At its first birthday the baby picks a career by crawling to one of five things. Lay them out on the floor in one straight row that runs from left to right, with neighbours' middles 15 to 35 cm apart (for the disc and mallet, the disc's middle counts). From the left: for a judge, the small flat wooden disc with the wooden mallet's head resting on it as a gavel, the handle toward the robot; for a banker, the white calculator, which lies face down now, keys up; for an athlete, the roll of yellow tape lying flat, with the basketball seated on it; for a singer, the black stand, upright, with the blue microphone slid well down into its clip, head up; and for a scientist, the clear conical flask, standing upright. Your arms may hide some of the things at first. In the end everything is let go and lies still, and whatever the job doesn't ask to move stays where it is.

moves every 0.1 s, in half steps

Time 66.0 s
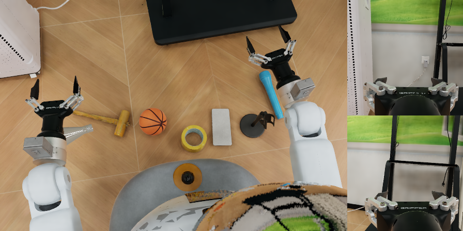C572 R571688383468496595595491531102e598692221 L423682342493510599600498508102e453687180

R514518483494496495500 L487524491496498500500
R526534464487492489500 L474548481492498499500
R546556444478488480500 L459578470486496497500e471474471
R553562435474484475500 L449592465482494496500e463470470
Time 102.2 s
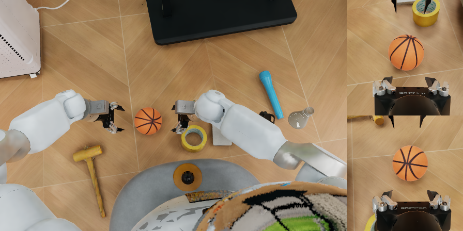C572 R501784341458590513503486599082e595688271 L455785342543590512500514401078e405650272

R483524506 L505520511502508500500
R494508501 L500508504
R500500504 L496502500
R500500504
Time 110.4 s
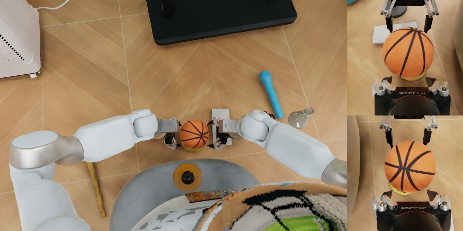C572 R539791326458590513502486599082e623678257 L510792327542590511497514401079e422666276

R537450496502492498500 L458434496494496495500
R536444498502486496500 L460414494491494489500
R530450505505474494500 L464400497486488479507
R523456516507464491500 L471392493479484470507
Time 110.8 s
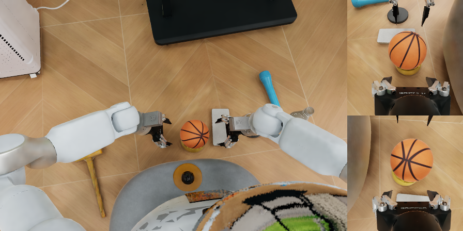C572 R547782326460591509489485598082e630671259 L502776324551586505505503400082e409657271

R516470524507456489508 L473394493473480463509
R511480529509452487508 L474396495470478461506e453480447
R515492534510452485510 L473402493469478463507e461488446
R511498533508450485506 L471404493470476461505
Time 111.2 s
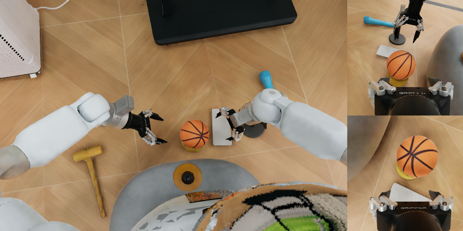C572 R550780330467595502455483588092e629667268 L497754320573569496517477404091e400652261

R509502535508450485507 L471406491468476461507
R509504535508450485505 L469408491467476463505
R509506533507450487506 L471408491467476463506
R509508533507450487500 L471408487467476463500
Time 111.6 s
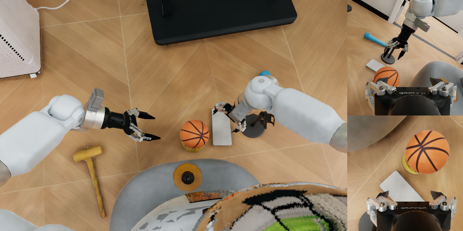C572 R553781336477597497425485565099e624666278 L492735318590544496522449417098e394649252

R511512531508452485500 L473410485467476463500e481498446
R509514531508452485500 L477408486468476461500e481498444
R507518527508450485500 L485404487468476461500
R507520527510450485500 L492406483467478463500
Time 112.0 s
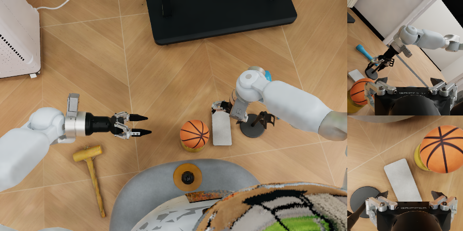C572 R556784341489599497406491534100e618666286 L488716315598518505517425436100e390648242

R504524522508452485500 L508412485471482467500
R504526518505454486500 L521418486475484469500
R500526516505464488500 L529436491484488478500
R503524512505474490500 L531456493491494487500
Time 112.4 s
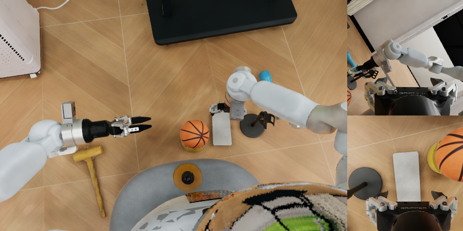C572 R557790345499600500400499506100e612665291 L491702313599501514508414450100e388645236

R500514504502486496500 L520474498497498494500
R500504502e495492512 L508488499e501506490
Re497492510 Le501506492
R502498504
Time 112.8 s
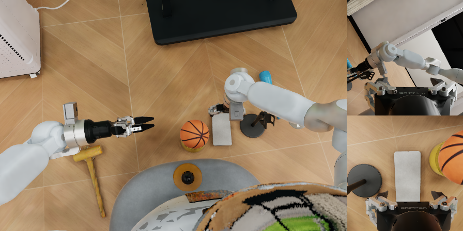C572 R556791345500600500400500502100e610665293 L493700312599500514507413451100e388646235

L502496502
L502496502
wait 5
R500524502
R502548504500498500500
R502572498
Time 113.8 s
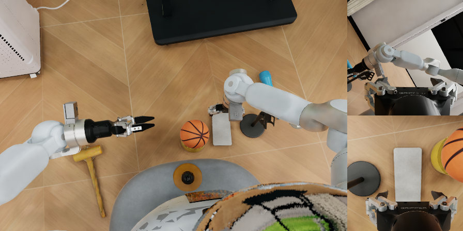C572 R556795347499600501400499501100e608666293 L493699313599499515507413451100e388646235

R505584494
R505574492e440518514
R505560492e446512515
R508538501
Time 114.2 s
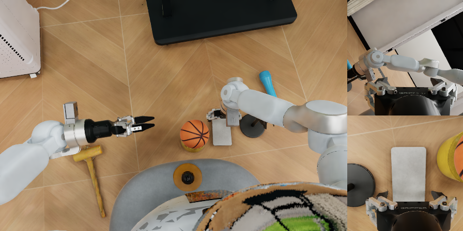C572 R557809346499600500400499501100e597670295 L493699313599499515507413451100e388646235

R506524503
R502514500500498498460
R498508496498498500460
R494504495498500500460
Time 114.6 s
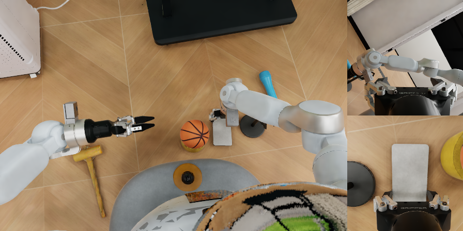C572 R557812347500600500400500500079e594671295 L493699313599499515507413451100e388646235

R498502498500500500460
R498502496500500500460
R496502496500500502460
R498502496
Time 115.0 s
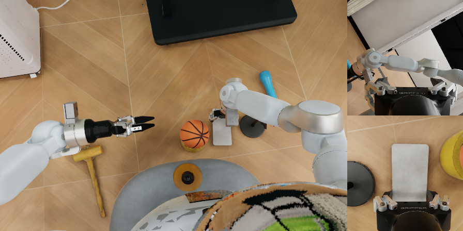C572 R557812347500600500400500500079e594671295 L493699313599499515507413451100e388646235

R498502496
R498502496
R498502496
R498482496 L500506500
R498462496 L502512500
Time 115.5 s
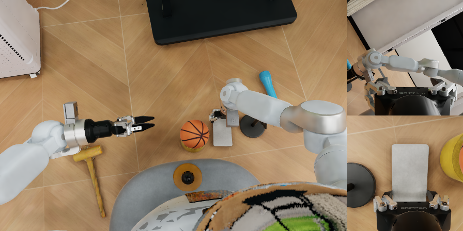C572 R558810345500600500400500500079e597670295 L493699313599499515507413451100e388646235

R492432501501496510490 L502516500
R483408506504494518490 L502518496
R480392504507490531490 L502520496
R472384497508488539490e610422487 L502520496
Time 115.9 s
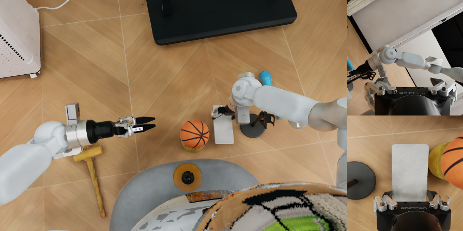C572 R554793345484599502401484495079e614661293 L494702313599499515507413451100e389648236

R471382493510486543490e602418482 L502518496
R467382491512484545490 L502518496
R463384484511482547490 L504520496
R461388484509484547490 L506520497
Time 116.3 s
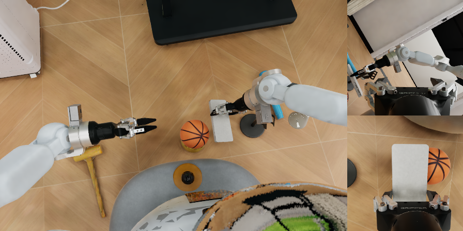C572 R547770341452588504413454482079e631648287 L494705313599499515507413451100e390650237

R457388486509484547490 L506520499
R457390486509484547490 L506520499
R455392484511486547490 L506520497498500500500
R453394483511486547490 L506520497
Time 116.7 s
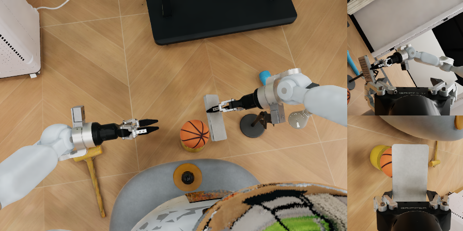C572 R537748337425566503437429469079e638642282 L496708313599499515507413451100e391652238

R450394479509484549490e511486495 L506520497
R450398479509484547490e502494502 L506520497
R452404479510484545490 L504518496
R448404479510484545490 L506514497
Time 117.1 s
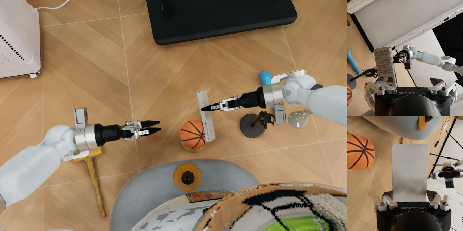C572 R527727332407536496469415458079e639642281 L497711313599499515507413451100e392654238

R440410476509486547490 L506512499
R434412474509486547490 L506512497
R436434472508486539490 L506514497
R438450474507488531490 L506514497
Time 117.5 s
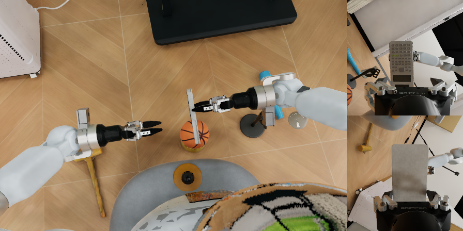C572 R515711326401507487500413451079e634648284 L498713313599499515506413451100e393655239

R450474481504494520490 L506512499
R461492486501498512490 L506512499
R480498494 L504510498
R492496499 L502508496
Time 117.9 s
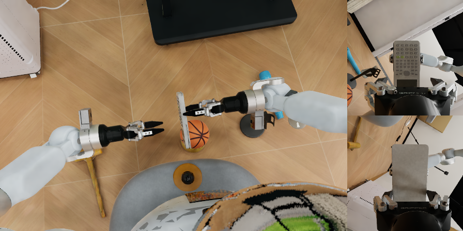C572 R508710323401501485507413451079e631652285 L499714313599499515506413451100e394656240

R498494504 L500506496
R499494506 L500506496
R499494506 L500506498
R498496502
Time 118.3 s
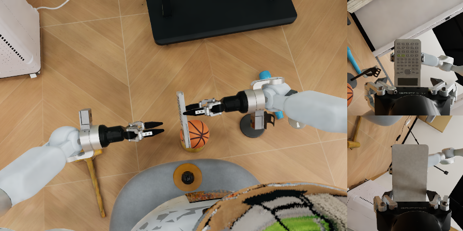C572 R508710323401500485507413451079e631652285 L499714313599499515507413451100e394656240

R498496502
hold
L520500502
L540502504
L558498504
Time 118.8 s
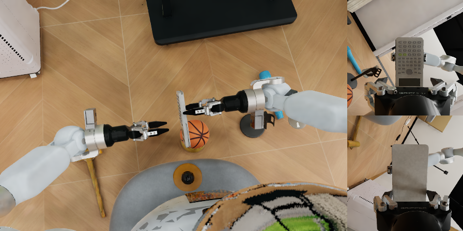C572 R508709324401500485507413451079e631652285 L504715314599500515508413451100e395658241

L564496504498500500500
L554494505
L542494502
L522498502500500498460
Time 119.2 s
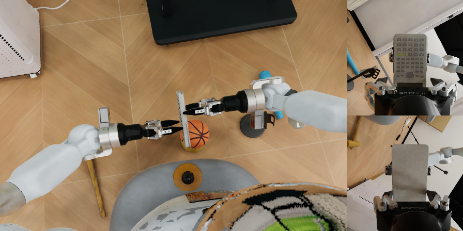C572 R508709324401500485507413450079e631652286 L513715315599500515508413452095e398661242

L510496501500500498460
L502498500500500500460
L500498502500500500460
L500498502500500500460
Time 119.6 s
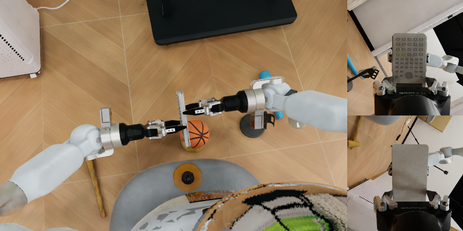C572 R508709324401500486507413450079e631652286 L514715315599500515507413452077e398661243

L500500502498500500460
R500500498500500500514
R500500498502500500512
R500500498502498500510
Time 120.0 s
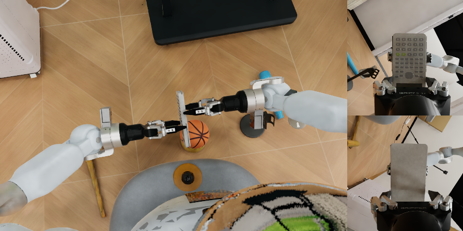C572 R508709323401499485508414450089e631652286 L514715315599500515507412453077e398661243

R502504500
R502506502
R502504500
hold
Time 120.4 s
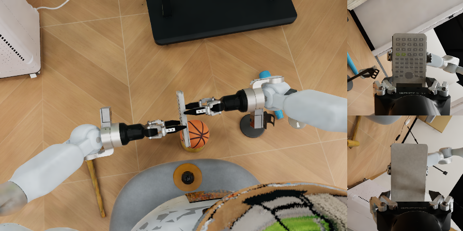C572 R508709324401500485508414450090e630652286 L514715315599500515507412453077e398661243

R502502498500500498512
R502502500500500498512
R500500500500500500509
hold
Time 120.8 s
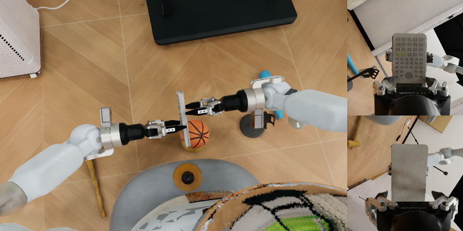C572 R508709324401500485507414450101e631651286 L514715315599500515507412453077e398661243

hold
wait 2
R524500502
R546500506
R579502516501504494500 L488526501497498510490
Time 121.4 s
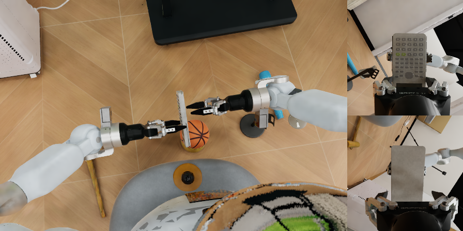C572 R514709324401500485508414450102e633649284 L514716315599501515508412453077e398661243

R594498521501504490500 L474552501492496519490
R608496529502508480500 L460580500487492533490
R609496535505512472500 L454592500484488541490
R613502537506516460500 L454592496482488544490
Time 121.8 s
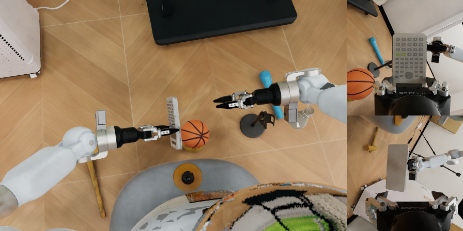C572 R532709329401513490494414449102e641641279 L507730316595523520529412461077e395658241

R611510539507518452500 L456592496479488548490
R609516541509518449500 L458590496479488548490e491492487
R606522542509518449500 L458586498479488548490e499500494
R602528542509520449500e527458446 L460588498479488548490
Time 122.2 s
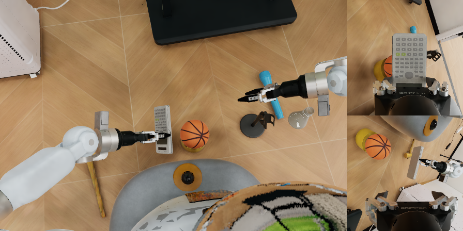C572 R558716338415552506452428449102e651626267 L495753316575562522566427482077e394656239

R600532542509520449500e521468454 L462590496479488548490
R597536540509518451500 L464590501481488548490
R597540540509518449500 L464592499479488548490
R594540543509518449500 L464592499479488548490
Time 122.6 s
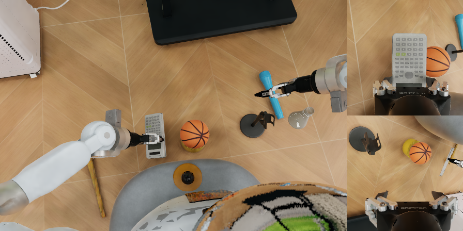C572 R579726347443580520423456455102e654621261 L486773316546587516588453498077e399662245

R590542541507518450500 L462596500479488550490e552542563
R588548543507520450500 L462598500479488548490e563542570
R584552542507518448500 L464598502481488548490
R577558540507516450500 L464592501484490541490
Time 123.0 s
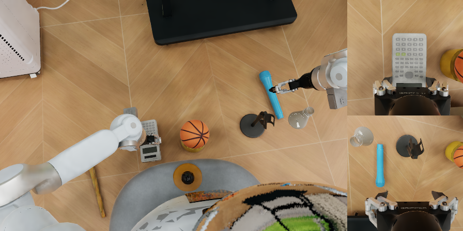C572 R598735355475592530407487465102e653622263 L480790316517598507598483510077e411670256

R573564539507516452500 L472586499487492531490
R567570535504516460500 L470570501492494521490
R555570531503512468500 L478554500495494514490
R544560524502508480500 L482528498497498508490e516498524
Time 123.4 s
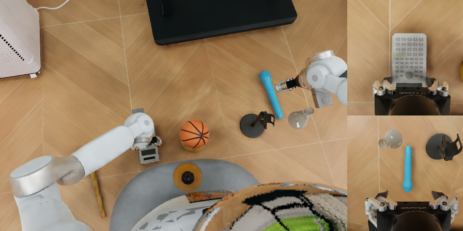C572 R612749364508593535405517475102e648630273 L477804316502600500599498515077e423677263

R530550517501504488500 L490512497e502488520
R521526510501502494500e488500523 L492502501
R508510503e494492516 L492500501
R504498502 L496500498
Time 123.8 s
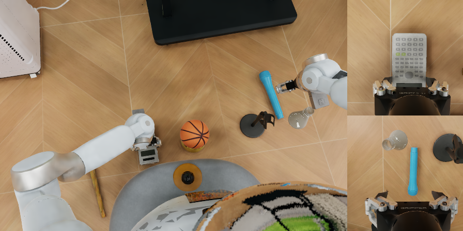C572 R616754365512593535405521476102e646631276 L476805316501600500599499515077e423676265

R500498504 L496500500
hold
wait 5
L500510500
L500518502
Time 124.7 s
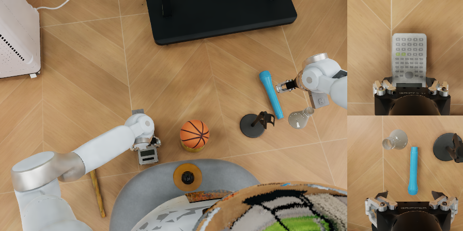C572 R616754366512593535405521476102e646631277 L475805316500600500599500515077e424676265

L500526502
L500530500
L498526496
L499520494e509496515
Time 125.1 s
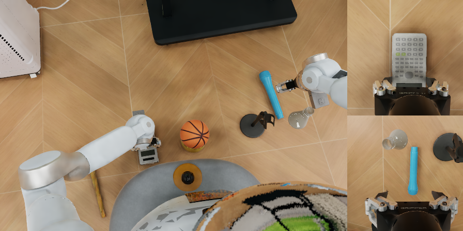C572 R616754366512593535405521476102e646631277 L475810316500600500599500515077e426677266

L498512496500500500525e504492517
L498506502502502502525
L500502502500500500522
L502502498500500500508
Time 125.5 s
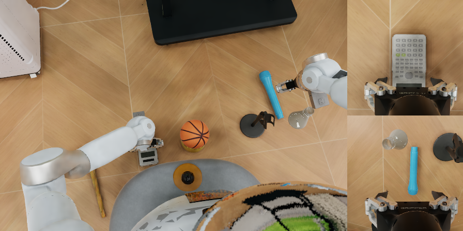C572 R616754366512593535405521476102e646631277 L475811316500600500599500515100e427676268

hold
hold
hold
hold
R498524496500500500487 L502482500
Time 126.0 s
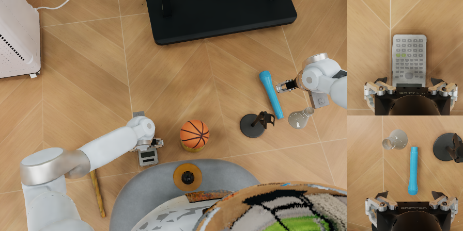C572 R616754366512593536405521477100e645632277 L475811316500600500599500515101e426676268

R497548494500500500487 L502460498
R499574486498500500473 L502432502
R501586486498500500480 L503416506
R505592488498500498475 L507400507
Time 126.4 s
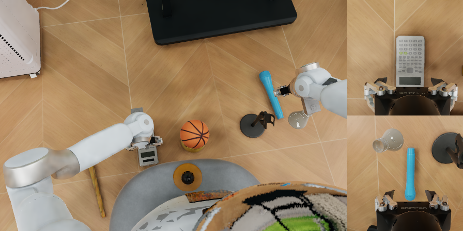C572 R614768365511593536405520477072e641638280 L474798315499600500599501515101e419671267

R507594491498500498484 L510392505
R507588495498500498485 L509392507
R510580499498500498492 L509396507
R510564503 L508416505
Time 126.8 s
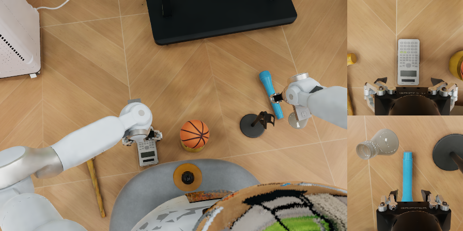C572 R614784366511593536405520477056e635646284 L475778315499600500599501515101e411665266

R512552503 L506436505
R510528501 L504466502
R506512497 L502488504e495488506
R504502496
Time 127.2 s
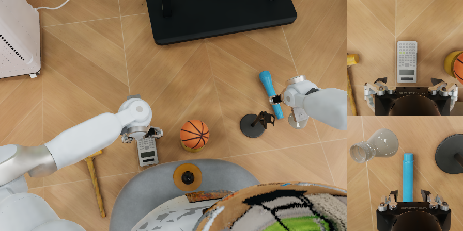C572 R615788366512593535405521477055e631650286 L476772316500600501599500514101e409662266

hold
hold
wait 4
R503518508
R507538515
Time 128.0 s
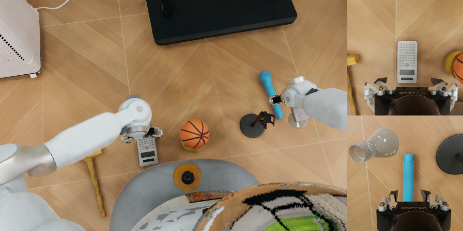C572 R616791367511593536405521477055e629652287 L476772316500600501599500515101e409661266

R508558521
R512568523498502498500
R516564524
R516556522
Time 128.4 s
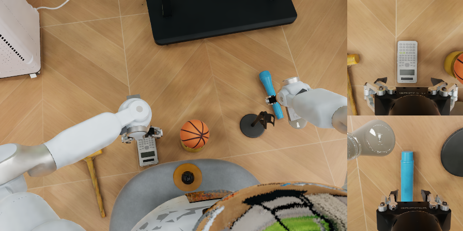C572 R616803372511593535405520477055e618661291 L476772316500600501599500515101e409661266

R517542516
R513530511
R509516507500502500460
R506508503500502500460
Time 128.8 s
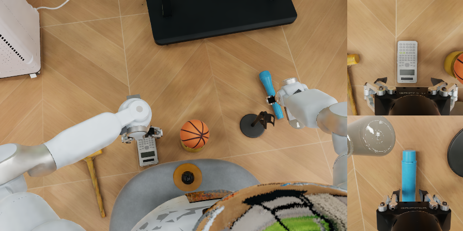C572 R618808373512593535405521477039e610666292 L476772316500600501599500515101e409661266

R504504500500500500460
R498502502500500500470
R496502500500500500470
R496502500500500500470
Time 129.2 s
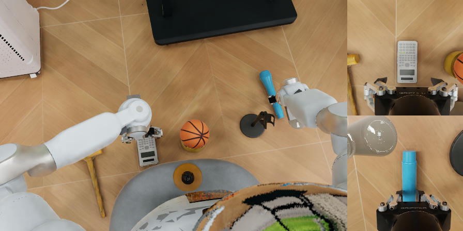C572 R619808374512593535405521477032e609666292 L476772316500600501599500515101e409661266

R496502498
R496502498
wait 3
R494482503 L507484509505500490500
R491462509500498502490 L516470520510502481500
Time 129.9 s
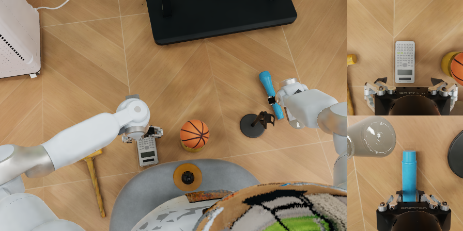C572 R617807373512593534405521477032e611665292 L477770317505600503599495515101e407660265

R473436528501492510490 L521460530514502475491
R460418544503490514490 L531458533517504473491
R429412547504482520490 L533456535517504470487
R403414543503476526490 L537458536517504466492
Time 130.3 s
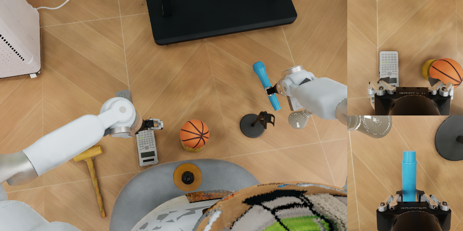C572 R607793379497594535406510467032e620655293 L483762324526596514596473511089e401656259

R389420523503474528490 L536462540520502464489e472476473
R384424511505474531490 L538468540520502464492e480482478
R376434492503472532490 L536472540520504464490
R377438482503472530490 L536476544522502464494
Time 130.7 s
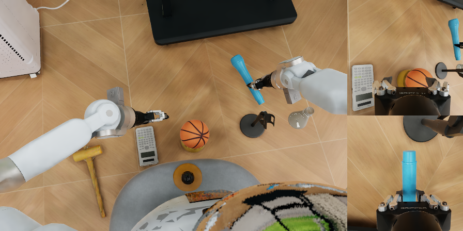C572 R582780379470589534414490450032e625648294 L493754333552581527584446502078e397653255

R378442472503472530490 L536482544519502466493
R377444464503472532490 L540484540519502466495
R382450454503472530490 L542486544520502464495
R384452449503472530490 L542492540518502464500
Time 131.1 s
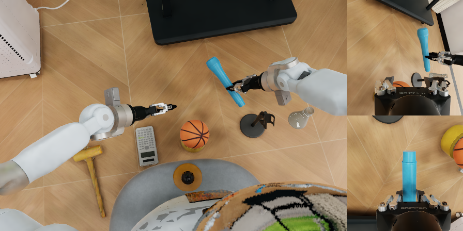C572 R560771372448581528428476436032e627646293 L501749341570563535569428492072e399657254

R394458437503474530490 L540498542517502468500
R404462428501476528490e508514483 L543502538517502471500
R427472421500480522490 L541506534512500475500
R443476428502486518490 L537510532510500479500
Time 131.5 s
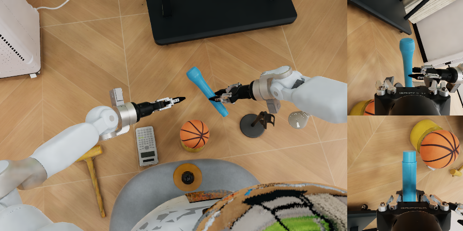C572 R540763358429568518446464424032e628648290 L511747349582541540551416481070e406665257

R465484442501492510490 L530510527510500485500
R479490452499494506490 L526510523507500487500
R492494477 L513508511503500494500
R501496494 L502510504
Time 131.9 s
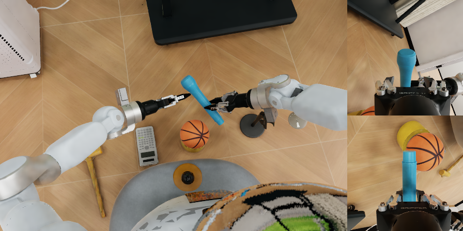C572 R535761348425565514452461421032e631648288 L517748353586531541542412477070e413670260

R504498502 L498504502e503508494
R504496504
R504496504
R504498504 L502504496
